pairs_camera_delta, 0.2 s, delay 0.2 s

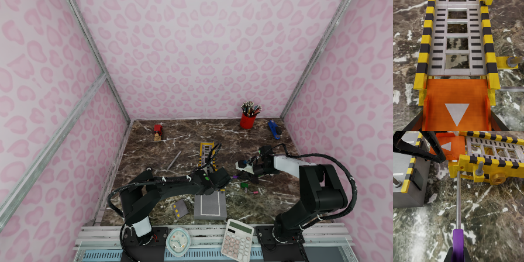R 227 243 863, -75 42 52, 6 -73 68, 11. L 54 253 842, 4 13 99, 100 3 -5, 65. Camera 876, -2 -65 -76

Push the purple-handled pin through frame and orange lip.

R: position x=+0 y=-6 z=+0 rotation rx=+1.4 ry=-0.3 rz=-0.2 grip=-11 | L: grip=-13
